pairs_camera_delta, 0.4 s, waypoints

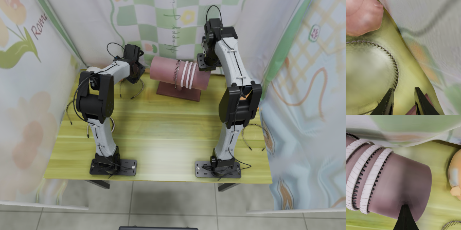R 148 -206 872, -5 22 98, 99 -12 8, 0. L -186 -214 1017, -1 -8 100, 60 -80 -6, 29. Camera 885, 2 -46 -89

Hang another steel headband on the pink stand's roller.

R: position x=-6 y=+15 z=+25 rotation rx=-4.2 ry=+0.1 rz=-0.6 | L: position x=+2 y=+6 z=+14 rotation rx=-1.2 ry=-0.8 rz=-0.3 grip=+1
